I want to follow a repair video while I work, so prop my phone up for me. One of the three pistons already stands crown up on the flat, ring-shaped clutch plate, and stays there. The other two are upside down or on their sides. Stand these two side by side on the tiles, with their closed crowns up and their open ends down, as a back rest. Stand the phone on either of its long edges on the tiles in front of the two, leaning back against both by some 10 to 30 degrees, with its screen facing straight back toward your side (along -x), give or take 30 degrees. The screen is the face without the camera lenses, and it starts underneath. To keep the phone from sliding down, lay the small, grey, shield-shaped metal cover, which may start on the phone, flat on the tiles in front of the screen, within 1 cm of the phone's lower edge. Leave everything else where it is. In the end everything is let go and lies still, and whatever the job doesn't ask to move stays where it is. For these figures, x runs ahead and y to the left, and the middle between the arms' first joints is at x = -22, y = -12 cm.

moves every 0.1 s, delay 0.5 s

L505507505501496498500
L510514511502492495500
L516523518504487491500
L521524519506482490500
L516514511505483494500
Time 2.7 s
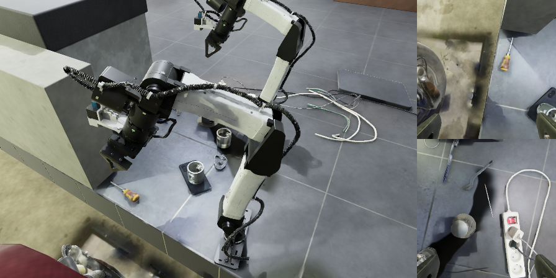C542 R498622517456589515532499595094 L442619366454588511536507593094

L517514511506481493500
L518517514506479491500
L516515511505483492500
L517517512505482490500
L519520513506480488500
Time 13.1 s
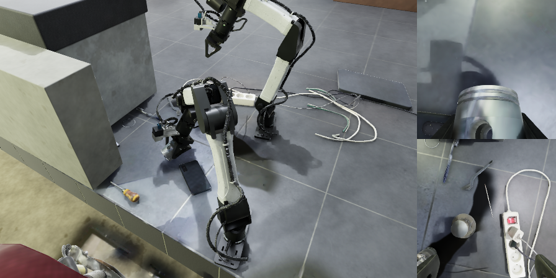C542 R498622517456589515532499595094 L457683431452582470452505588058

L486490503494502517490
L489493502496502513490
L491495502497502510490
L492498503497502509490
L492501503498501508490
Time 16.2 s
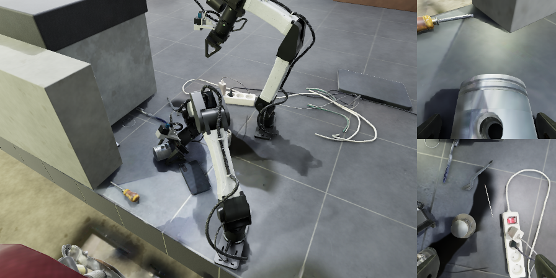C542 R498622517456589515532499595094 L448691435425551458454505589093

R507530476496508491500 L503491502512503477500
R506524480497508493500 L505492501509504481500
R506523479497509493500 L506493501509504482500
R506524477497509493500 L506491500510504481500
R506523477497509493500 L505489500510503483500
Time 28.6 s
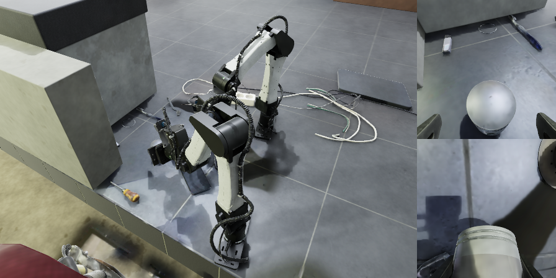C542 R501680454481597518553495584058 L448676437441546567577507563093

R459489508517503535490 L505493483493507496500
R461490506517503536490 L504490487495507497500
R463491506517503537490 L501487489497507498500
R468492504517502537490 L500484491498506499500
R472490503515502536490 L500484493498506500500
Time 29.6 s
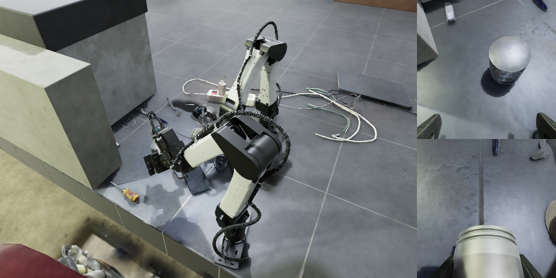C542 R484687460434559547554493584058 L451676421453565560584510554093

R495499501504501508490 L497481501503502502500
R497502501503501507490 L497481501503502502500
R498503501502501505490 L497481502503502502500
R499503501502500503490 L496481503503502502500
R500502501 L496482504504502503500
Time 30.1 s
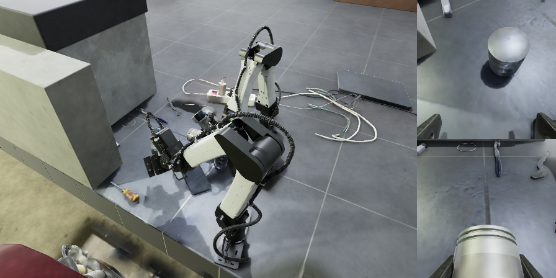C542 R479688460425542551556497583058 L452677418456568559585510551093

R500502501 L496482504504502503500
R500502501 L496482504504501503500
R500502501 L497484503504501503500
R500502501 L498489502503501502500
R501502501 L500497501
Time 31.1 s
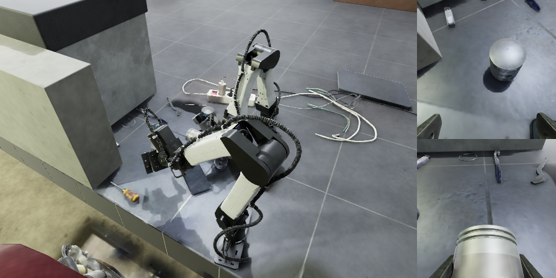C542 R478688460423536553556500583058 L451672418456565562586511550093

R501502501
R500501501501500499537 L500501500499500500483
R499500500500500499537 L500501500499500500483
R499499500500500500529 L500501500500500500491
R497491500500501503500
R496488500500502504500
R496487500500502505500
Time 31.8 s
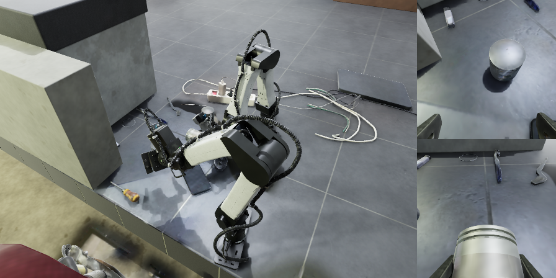C542 R478688460423535553556499583061 L451672419456565562586511549090

R496488500496502499500
R497489500492502492500
R497489498488502487500
R497488497484503484500
R499491498483503483500
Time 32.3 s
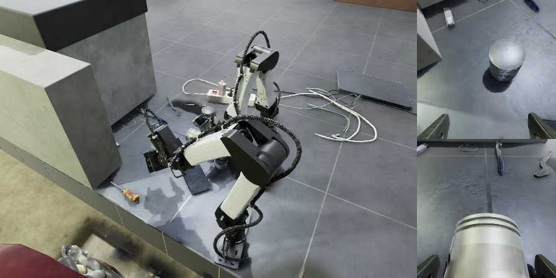C542 R479691460424539551555497584093 L451672419456565562586511549077

R502494498483502481500
R503495498483502480500
R503493496483501480500
R502491495482501481500
R503491495483500481500
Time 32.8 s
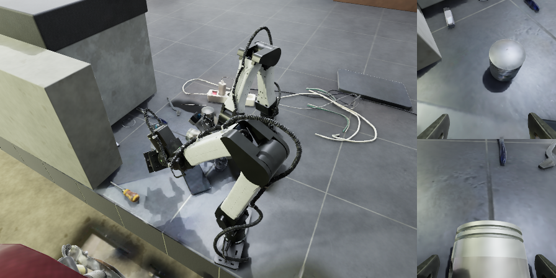C542 R479691459431554548555496584093 L451672419456565562586511549077

R503490495483500480500
R503489494483499480500
R503489494483499480500 L510501501498503499500
R505491494484498479500 L520502503497506498500
R506492494485498480500 L534504504494510497500
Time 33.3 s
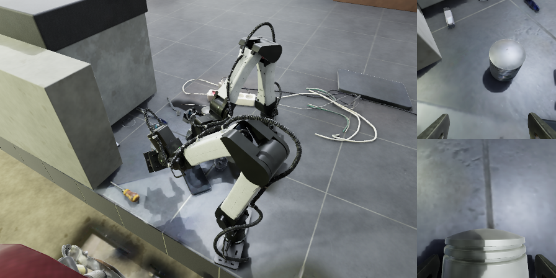C542 R480693460450578538557497582093 L451672419456565562586511549077

R507495494487498480500 L545504503493513496500
R508498495489498482500 L546505500492513496500
R507497496489498484500 L547509497491513496500
R506496496489499485500 L550514496489513494500
R505494496489499485500 L553516495488514494500
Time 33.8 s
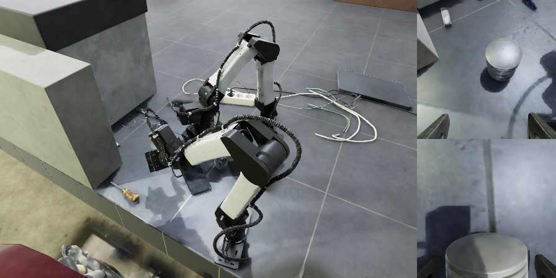C542 R480692459471593521558499582093 L453672420458566562588511547077

R503494496492499489500 L540515491489510495500
R505494496492499488500 L538515489489509496500
R505494497491499487500 L540514490489510496500
R504493498490500486500 L548513492488512496500
R504493499492500489500 L537512491490509497500
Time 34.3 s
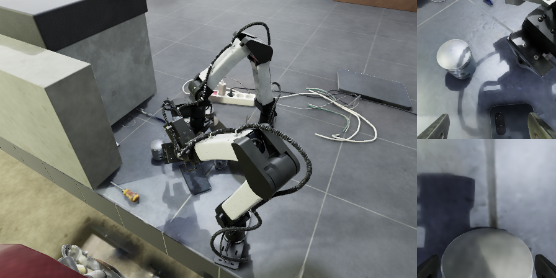C542 R482693457490599508557499582093 L470671425473570566595511528077

R506493497492500488500 L532511490490507497500
R506493496491500488500 L528509491491505498500
R504493497491500488500 L529508492491506498500
R505493498492500489500 L525506493492505498500
R506492498493500491500 L518504493493502498500
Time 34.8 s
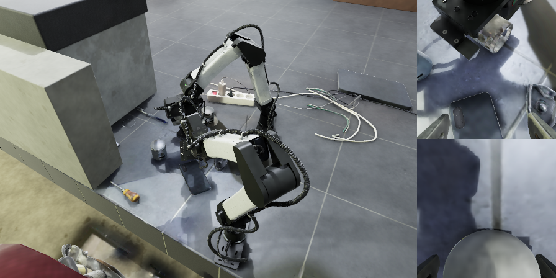C542 R482693457504600499557498582093 L487674427488576563599509508077

R506492497493500491500 L513504494494501499500
R505492498493500490500 L510505495495500499500
R504492498494501490500 L507505496495499499500
R505492499494501491500 L506506496495499499500
R506491498494501491500 L506508495495499499500
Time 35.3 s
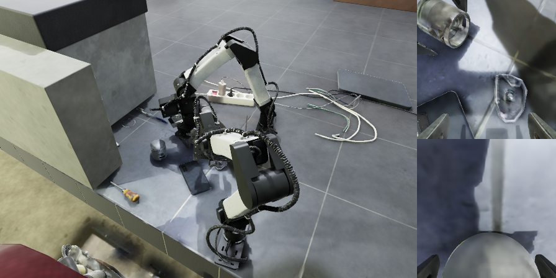C542 R482693457515599492556498583093 L500677426498581558600507494077

R506491498494501491500 L506507496495500499500
R505492498494501491500 L505507496495499499500
R506492499495501493500 L503506496496499500500
R506492499496501494500 L501503496497498500500
R505491499497501496500 L499502496497497500500
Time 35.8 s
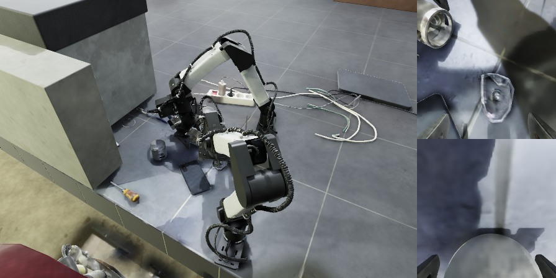C542 R483693456523597487556499583093 L504678426501583556599505489077

R504491499497501496500 L499502496497497500500
R503492499498501496500 L499502496497497500500
R503493499498501497500 L499502496497497500500
R503496500 L499502496497498500500
R503499500 L499502496
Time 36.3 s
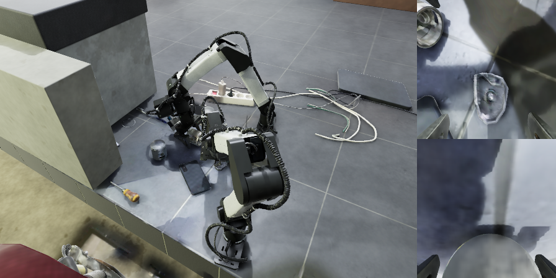C542 R483693456527595483555499583093 L506679426503584555599505487077

L499501497
hold
hold
hold
hold
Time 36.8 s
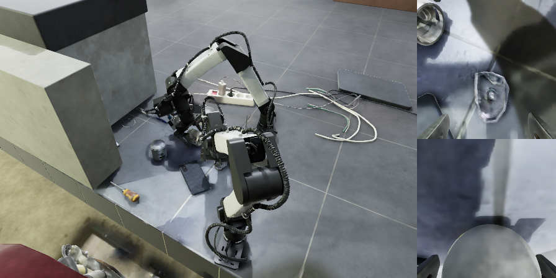C542 R484691455530593481556499583093 L506680426502584554599504489077

hold
hold
R499500500500500501460
R499500500500500501460
R499500500500500501460
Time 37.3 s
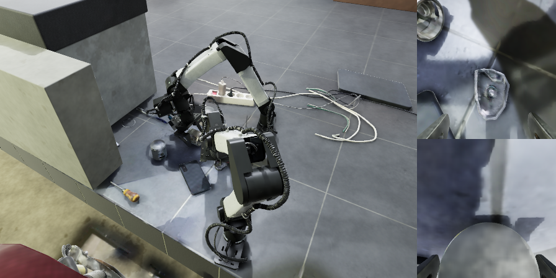C542 R484691456531593481556499583093 L506680425502585552599504489077

R499500500500500501460
R499500500500500501460
R499500500500500501460
R499490500 L501501501
R499480500 L501502501
R498475500499495508490 L501503502
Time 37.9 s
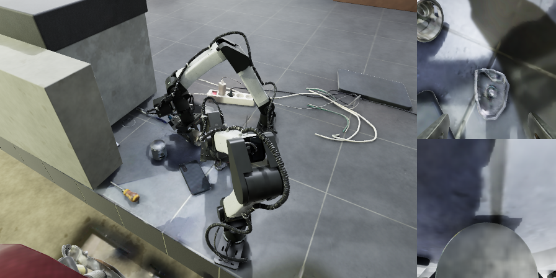C542 R484691456531593481556499583058 L506680425502585552599504489077

R498471500498490515490 L501503502
R499469501497486520490 L501503503
R495468501496484525490 L501503504
R486473500496482527490 L501504505502499501500
R481479500496482528490 L501504505503499501500
R477484499496481529490 L501505505503498501500
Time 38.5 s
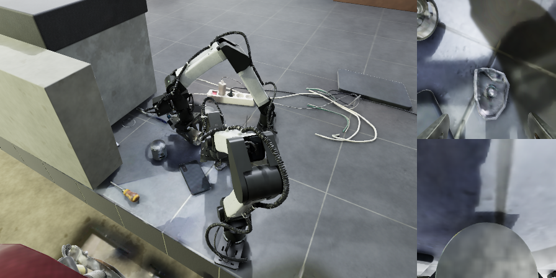C542 R483689455529594480555500584058 L506681425502586552599504489077

R474485499496481530490 L500507504502498500500
R470484498496481532490 L501510502
R466483498495482533490 L501511501
R465483499495482534490 L501511501
R464483498494482534490 L501513501
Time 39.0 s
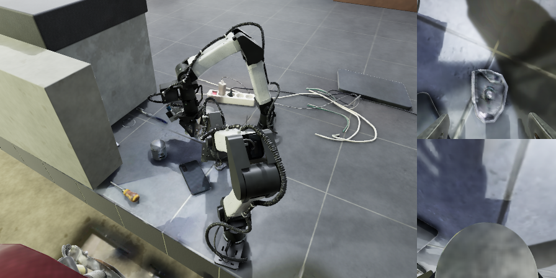C542 R483681456512597478538516591058 L507681426503586552599504488077

R462482496493482535490 L501514500500498501500
R461480493492481536490 L502515500
R460478492492481536490 L501514500
R459476491491480537490 L500514501501497500500
R459474490491480538490 L500514501501497500500
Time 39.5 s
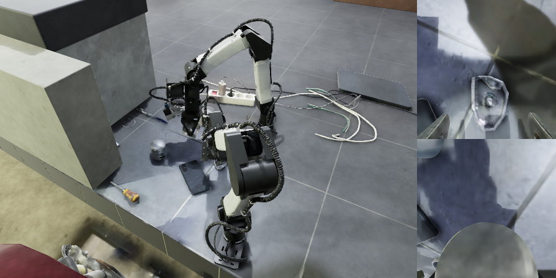C542 R479681457493596474512527596058 L507682428502585553599504489077

R459472490491480539490 L501514501
R459471490491480540490 L501514501
R458469490491480540490 L500513501
R459469490491479541490 L500513501
R460472489491479540490 L500513500
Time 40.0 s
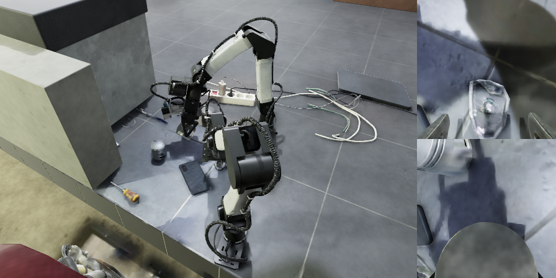C542 R472684458476590464486533593058 L508685429502585552599504490077

R463478489492479539490 L501512500501498500500
R466483489492478538490 L500512499
R470487489492478538490 L500512499
R472486490492478539490 L500512499
R477485490492478540490 L501512499
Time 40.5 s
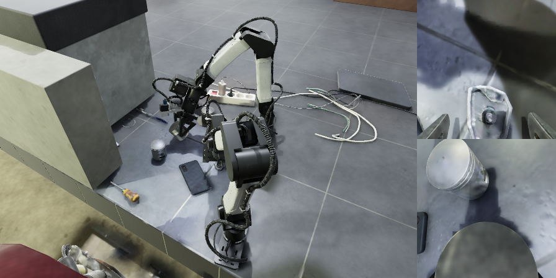C542 R464683457459577451458532585058 L508688431501585552599504491077

R481484489492478540490 L501511498
R487483490494483533490 L501510497
R491486491496488525490 L500509496
R494489493498492519490 L500509496
R495491494498494516490 L500510495
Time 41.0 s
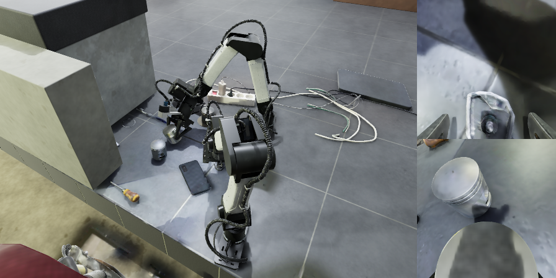C542 R457687457452559436434524571058 L508690433501585553600504491077

R496494495498495513490 L500510495
R497496496498495512490 L500509495
R498499496498496510490 L501509495
R499500497498496509490 L501509495
R500499497499497507490 L501509495
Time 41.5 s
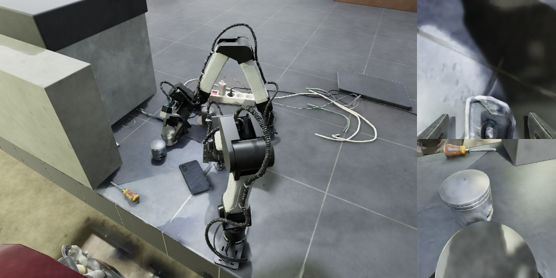C542 R453688455449544426421511561058 L508690434501585553600504491077

R501499498499498505490 L500507495
R501499498499499504490 L500503498
R501499498499499504490
R501499498499499504490
R501499498499499503490
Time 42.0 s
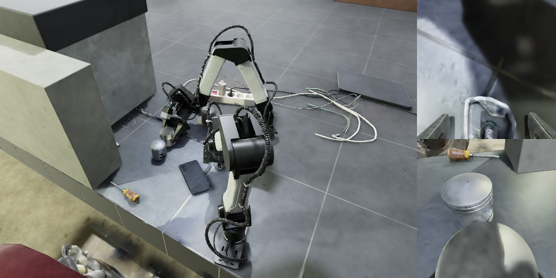C542 R452688454449539424418506557058 L508691433501585553600504491077

R501498498
R500499499
R500498499
R500498499
hold
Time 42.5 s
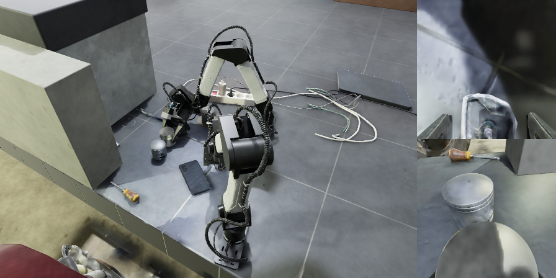C542 R452689454448538423418503557058 L508693433501584553600504492077

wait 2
R500499499500500501537 L500500500499500500460
R500499499500500501537 L500500500499500500460
R500498499500500501529 L500500500499500500460
R499498499 L500500499499500500460
R499498500 L500500500499500500460
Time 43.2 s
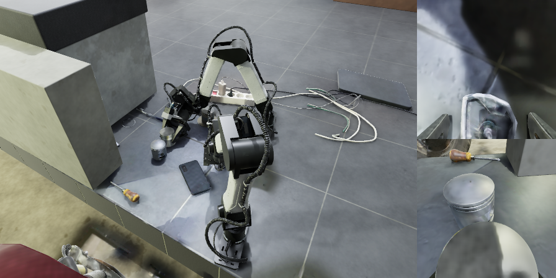C542 R452689454448537423418503557058 L508693433501585553600504492077

L500500500499500500460
L500500500
R502493504 L500492500
R506486509 L500484500
R512475517502498501500 L494473502500498500490
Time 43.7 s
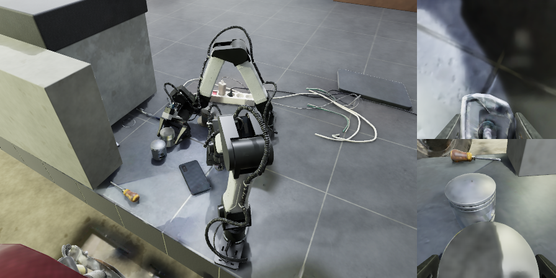C542 R453689454448537423417503556093 L508693433501585553600504492052

R516463524504497503500 L488462506501496501490
R522455523508494506500 L475462514504494501490
R530457517510491507500 L463468517504493501490
R533465511510490506500 L460479515502493500490
R538470507510489505500 L462487515501496500490
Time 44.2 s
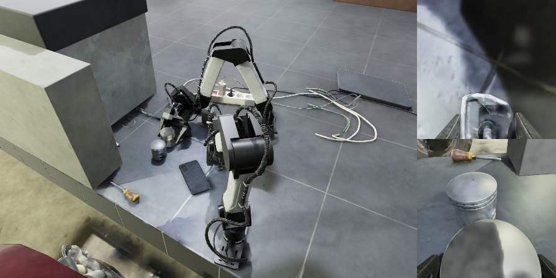C542 R454689455449537423418503556093 L508692432501586551600503492052

R541472505511489505500 L465492517501498500490
R542472502511489505500 L466492518502499500490
R545472500511489505500 L465493520504499500490
R547473499510490505500 L463493522505499500490
R547476499510490504500 L464495522505499500490
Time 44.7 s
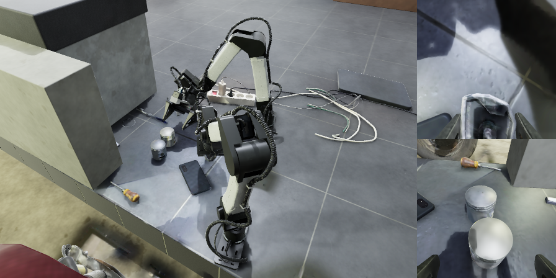C542 R461674463449539423415491552093 L497683436494586551600505503052

R545479498509491503500 L469499521505499500490
R542484498508492501500 L477502520506500501490
R538487498507493500500 L482504518507501501490
R533489499507495500500 L484501518508501501490
R526491500506496499500 L485496518508501502490
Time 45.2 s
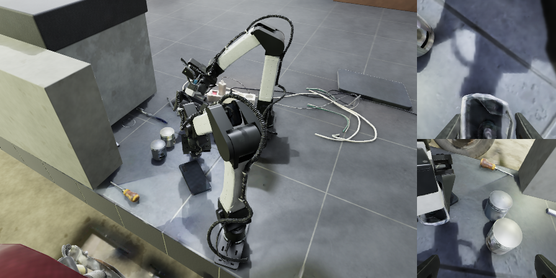C542 R473664464453545424412475539093 L482684440490587548599505511052

R522492501505497499500 L488495517509502502490
R519493501505498499500 L490495517509502502490
R518491502505499500500 L491496516508502502490
R517490502505499500500 L493498513507502502490
R517490502504499500500 L494500511507502502490
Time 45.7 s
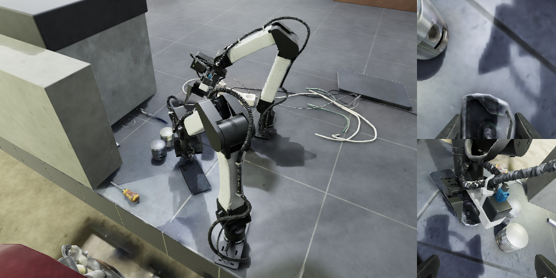C542 R484658463457548423410466529093 L475690442490589545599503515052

R517492502504499499500 L495501510507502501490
R515492502504499499500 L496502508506502501490
R513492501504499499500 L497502506505502500490
R510493502503499499500 L498501505504502500490
R508493502 L498500505504502500490
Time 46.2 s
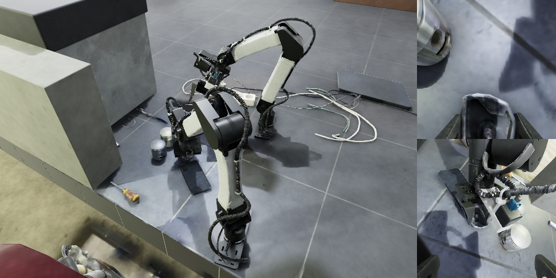C542 R489656463459550424410464525093 L474692444489588547599504516052

R507492502 L498500504504502500490
R507492502 L498500504504502500490
R506493502 L498500503503502500490
R506496501 L499499502
R505500500
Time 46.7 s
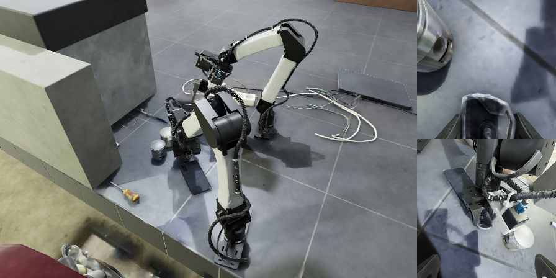C542 R491656463460551424410464523093 L473693445488587548599505516052

R503501500
hold
hold
hold
hold
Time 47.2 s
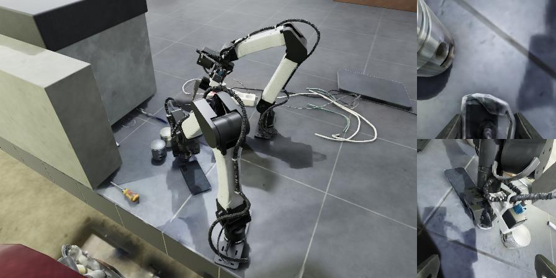C542 R492654464460552425410462522093 L473693446489585551599504514052

R499500500500501500460 L500500499500500500518
R499500500500501500460 L500500500500500500518
R499500500500500501471 L500500500500500500516
R499500500500500500490
R499500500500500500495
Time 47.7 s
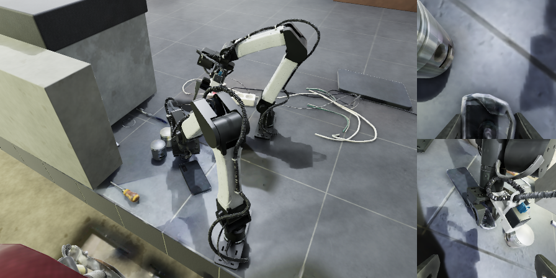C542 R493654463461553425409464522093 L473693446489585552599504514052

hold
hold
hold
R504499494502497502500 L501491497
R508498488505495504500 L501482494
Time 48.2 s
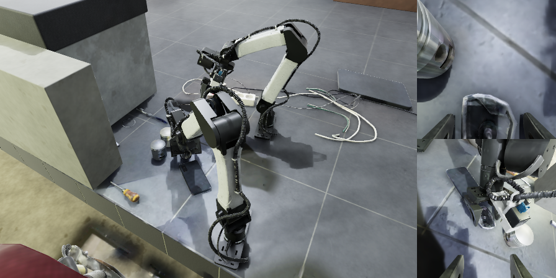C542 R493654464460553425409464522045 L473692446489585552599504514068

R514496482508491507500 L504470484497497499500
R518496477510489508500 L506459477494495499500
R517500481509490506500 L505460477494495499500
R516504483508491504500 L506469469491493498500
R516506484509491503500 L508478461489491497500
R519506482509491503500 L510481452488489497500
R516507488507493502500 L507485461490491498500
R515507489508493502500 L510493457489491498500
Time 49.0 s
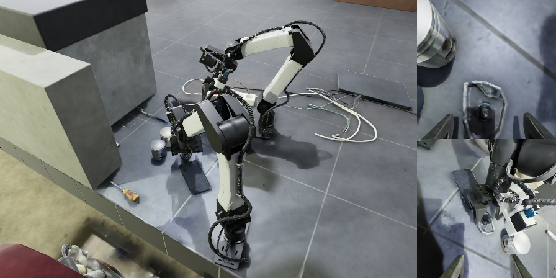C542 R496651459462555426412455512045 L474686443490586550599504514068

R516509487509493501500 L512500451486490497500
R519508482510491502500 L515500443485489497500
R515506488507493502500 L510497455488491498500
R513507490507495502500 L510497457489491498500
R511508490508495501500 L510500459489491498500
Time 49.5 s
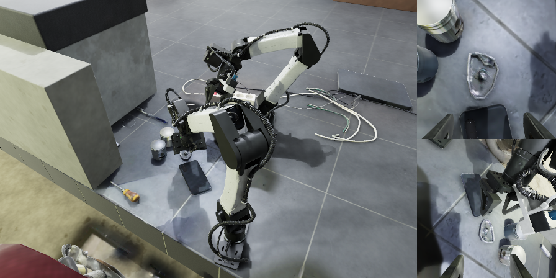C542 R500649453465559427415447499045 L477677433489589544598503519068

R513508488508494502500 L510501458488491498500
R511507490507495502500 L509499461489492499500
R508506493506497501500 L507500466490493499500
R505506496504499500500 L505501472492494499500
R502507496504499500500 L504503475492494499500
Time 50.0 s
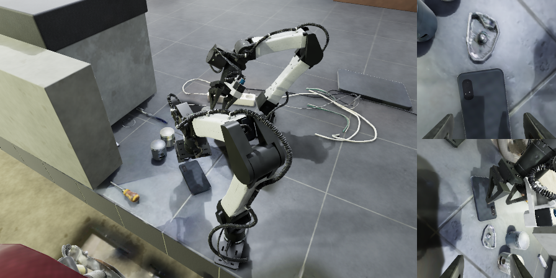C542 R505649447469563429419444485045 L481676419489593534597502526068

R501508495503500500500 L504503477493495500500
R501509493503499500500 L505504478493495500500
R499509493503499501500 L504503478494495500500
R497510493 L503503479494495500500
R496510492502499502500 L503503479494495500500
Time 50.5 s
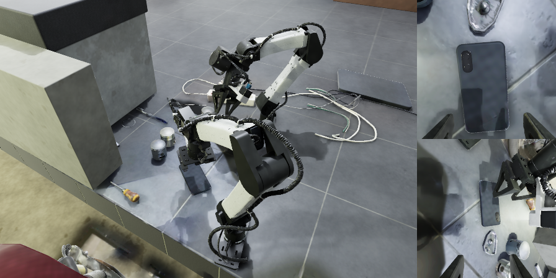C542 R508650443472567432422442475045 L484676411490595528595502530068

R496510493 L503502481494495500500
R496510496 L502501484495495501500
R496510497 L501500486495496501500
R497510498 L501500487495496501500
R497510498 L501499487496496501500
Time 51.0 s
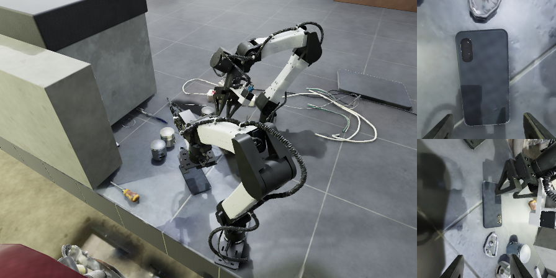C542 R509651441473569433424442471045 L485678407490596525595502532068

R498511498 L501499487496497501500
R498508498 L502500489496497500500
R498504498 L501501492497498500500
R498500499 L501501495
hold
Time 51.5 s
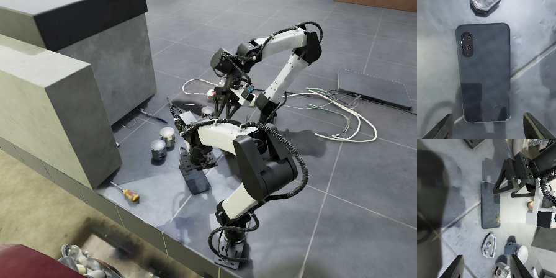C542 R509651440472569433425441470045 L485678406490597524594502533068

hold
hold
hold
L500508502500500500526
L500517502500500500526
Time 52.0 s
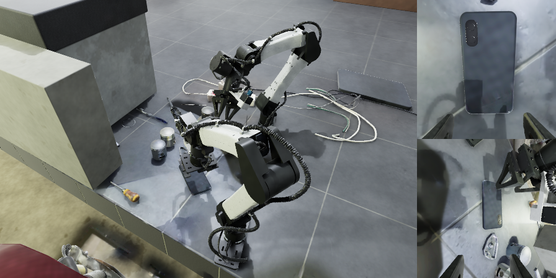C542 R508653440472569434424442471045 L485678403489597520593504535068

L499525504500500500513
L496525510
L493522514503501502500
L492517516504501503500
L492514516504501503500
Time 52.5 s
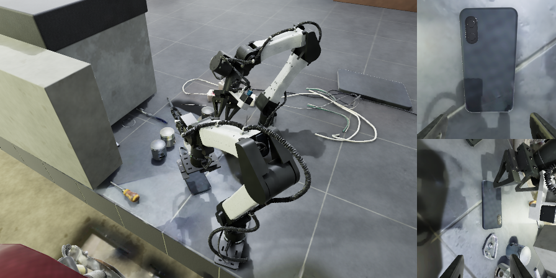C542 R508653440472569434424442471045 L486680402489598519593503536087

L493512515504501503500
L494511513504500502500
L495510512503501502500
L495510512503501501500
L495510512503501501500
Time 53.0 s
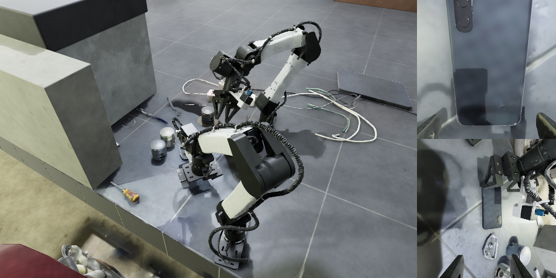C542 R508653440472569434424442471045 L486689401491598516593503536093

L496509511
L497506510
L497503510
L498502509
L498503508
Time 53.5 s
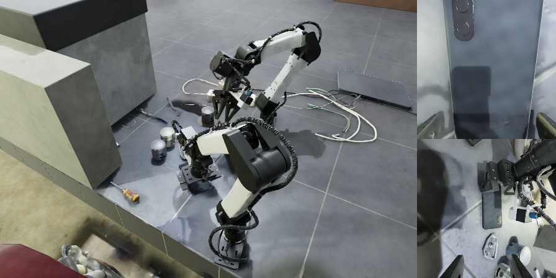C542 R508653440472569434424442471045 L485692402490598518593503537093

L498502506
L499501505
L501501503
L501500501
L501500500
